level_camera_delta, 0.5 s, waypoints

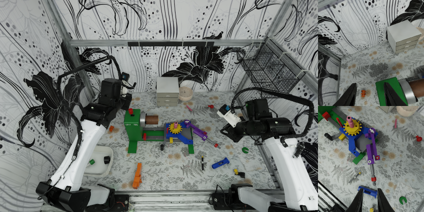R 300 611 369, -33 83 44, 77 -3 64, 24. L -166 514 498, 4 52 85, 94 26 -20, 41. Camera 884, 0 77 64, 100 0 0

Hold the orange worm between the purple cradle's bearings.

R495502499499497504499 L383596553459478522501
